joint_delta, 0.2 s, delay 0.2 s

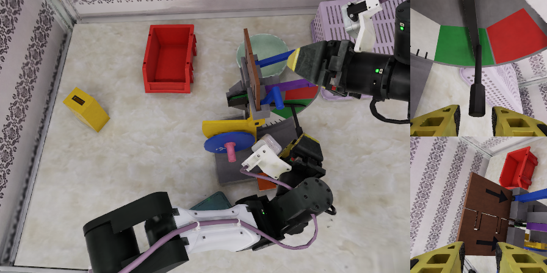R joints 24 82 84 -28 -35 44, 340 -45 354, 43 82 -37, 29 -52 -81, 26. L joints -68 111 56 31 -53 -82, 306 -69 130, 95 -18 -24, 12 -51 85, 26. Camera -2 15 853, 40 14 -91, 6 -99 -13

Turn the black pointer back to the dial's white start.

R441582517449450436500 L518515512517526518501
